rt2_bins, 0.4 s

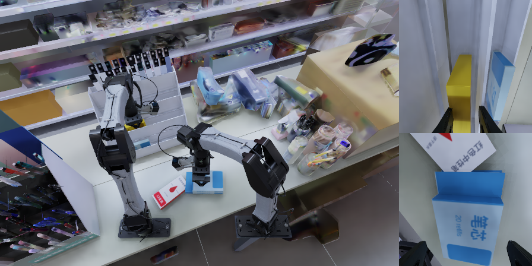R 189 4 82, -17 1 -98, 98 -4 -17, 92. L 401 290 159, 7 4 -100, -94 -34 -8, 30. Camera -154 2 886, 56 1 -83, -1 -100 -2

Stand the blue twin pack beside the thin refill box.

0 128 129 124 128 129 128 0 128 128 133 128 128 128 168
